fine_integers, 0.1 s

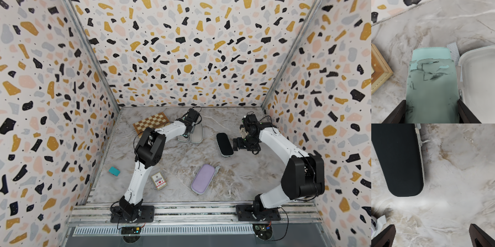R 296 -271 121, 16 1 -99, 0 -100 -1, 91. L 502 45 75, 67 6 -74, -17 -96 -23, 58. Camera -145 62 870, 64 -2 -77, -1 -100 1
29598,-27107,12090,-31208,-1,-2518,9092,50228,4505,7523,-27659,3626,-10497,5795

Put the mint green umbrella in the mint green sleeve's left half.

29598,-27105,12106,-31203,-1,-2544,9158,50111,4830,4834,-27650,3851,-10161,1713
